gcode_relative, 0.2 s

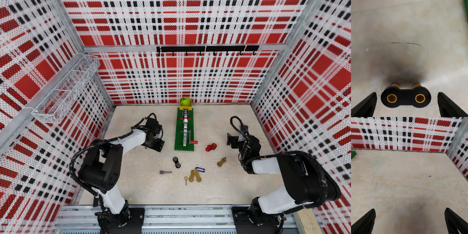R 394 -314 99, 94 -8 -34, -6 -100 7, 93. L 355 183 44, 26 -11 -96, -38 -92 0, 82. Camera -50 52 806, 64 0 -77, -1 -100 -1

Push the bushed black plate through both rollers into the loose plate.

T2 G91 G1 X-0.3 Y-0.1 Z-1.4 A0.0 B0.0 C0.0 S81.8
